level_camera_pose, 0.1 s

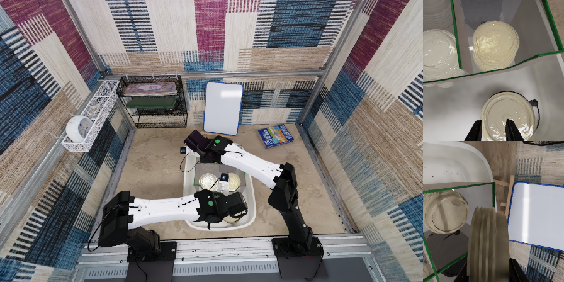R -30 665 512, -4 71 71, 4 -70 71, 29. L 41 738 299, 21 79 57, 97 -9 -23, 25. Camera 891, -2 77 64, 100 2 0
R492666378496571571504430571029 L510684325521579557597491477025

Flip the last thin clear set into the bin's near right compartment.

R493667379500569572504428569015 L508688323513583553597499478025
